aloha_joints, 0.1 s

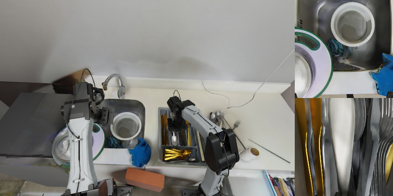R joints 22 108 85 -67 -1 20, 325 -96 87, 0 2 -100, 4 -100 -2, 9. L joints 13 78 98 -85 6 12, 274 277 293, 43 -1 -90, 0 -100 1, 92. Camera -69 72 877, 63 0 -78, 3 -100 3
[0.232, 1.358, 1.708, -1.486, 0.110, 0.211, 1.00, 0.380, 1.881, 1.490, -1.174, -0.015, 0.348, 0.09]

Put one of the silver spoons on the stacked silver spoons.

[0.232, 1.358, 1.708, -1.486, 0.110, 0.211, 1.00, 0.383, 1.900, 1.476, -1.139, 0.005, 0.340, 0.00]
